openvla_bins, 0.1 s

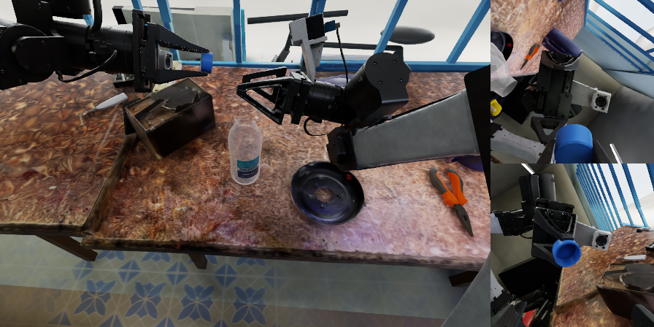R 4 -127 398, -98 -20 -2, 8 -46 88, 93. L -69 -154 375, 96 2 27, 10 -95 -30, 29. Camera 486, 0 -58 -81

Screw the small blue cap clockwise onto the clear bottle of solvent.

136 145 140 138 142 129 255 132 137 130 124 108 138 51
